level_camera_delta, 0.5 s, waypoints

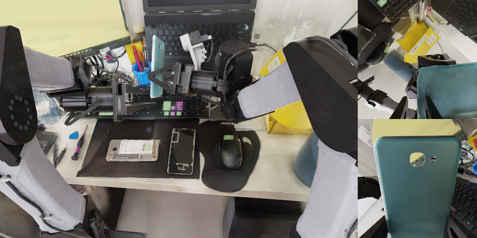R -65 369 443, -96 4 29, 23 71 67, 76. L -89 400 404, 97 19 17, 4 -76 65, 24. Camera 561, -4 77 64, 100 5 0

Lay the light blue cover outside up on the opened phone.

R485536475510475454459 L393478483527504557501
